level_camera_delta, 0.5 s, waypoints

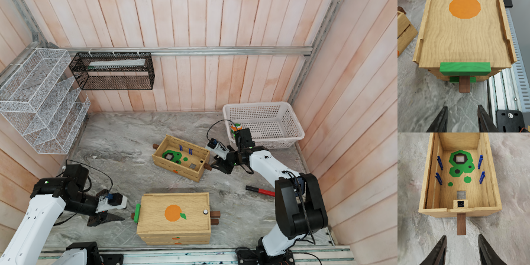R 68 774 473, -64 71 29, 42 1 91, 39. L -256 716 239, 71 71 1, 2 0 -100, 33. Camera 882, 0 77 63, 100 0 0

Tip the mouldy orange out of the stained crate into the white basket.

R502487496501499501501 L500500500500500500501
